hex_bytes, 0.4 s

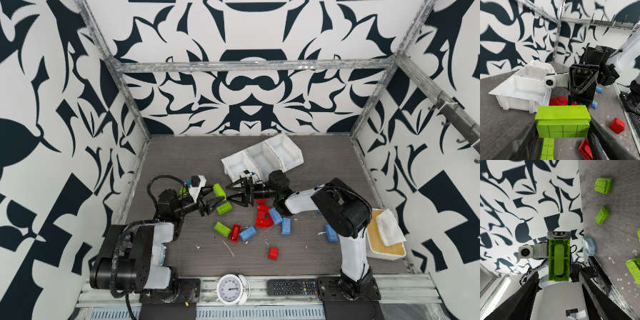R -43 715 393, -100 0 -6, 2 96 -26, 56. L -87 717 394, 88 10 47, 48 -23 -84, 63. Camera 884, 0 79 61, 100 1 0

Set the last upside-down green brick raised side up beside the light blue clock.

79287677762E91762809776F7E96D899B6FA74E70A
